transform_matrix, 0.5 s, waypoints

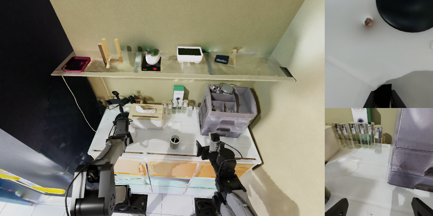R 276 -171 95, 93 19 -31, 20 -98 0, 88. L 299 291 17, 48 28 -83, 50 -87 -1, 21. Camera -96 41 774, 66 3 -75, 5 -100 1
right matrix: 0.304 0.197 0.932 0.276 0.062 -0.980 0.188 -0.171 0.951 0.000 -0.310 0.095; gripper: 0.088
left matrix: 0.725 0.497 0.477 0.299 0.410 -0.868 0.280 0.291 0.553 -0.007 -0.833 0.017; gripper: 0.021

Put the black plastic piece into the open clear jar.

right matrix: 0.305 0.198 0.932 0.276 0.061 -0.980 0.188 -0.171 0.950 0.000 -0.311 0.095
left matrix: 0.914 0.064 0.400 0.293 0.045 -0.997 0.058 0.110 0.403 -0.035 -0.915 0.110; gripper: 0.017
